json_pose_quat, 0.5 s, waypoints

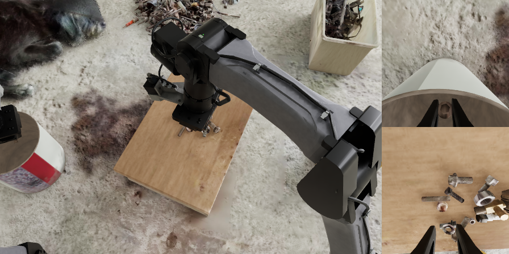R 307 -8 160, 5 5 -100, 90 -43 2, 28. L 296 418 118, 23 8 -97, 32 -95 -1, 18. Camera 2 -3 723, 46 1 -89, 0 -100 -1
{"right": {"position": [0.307, -0.008, 0.160], "rotation": [0.009, -0.844, -0.536, -0.033], "gripper": 0.028}, "left": {"position": [0.296, 0.418, 0.118], "rotation": [0.022, -0.980, -0.160, -0.119], "gripper": 0.018}}

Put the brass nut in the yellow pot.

{"right": {"position": [0.306, -0.004, 0.159], "rotation": [0.008, -0.844, -0.535, -0.034], "gripper": 0.027}, "left": {"position": [0.297, 0.421, 0.114], "rotation": [0.022, -0.976, -0.168, -0.136], "gripper": 0.014}}
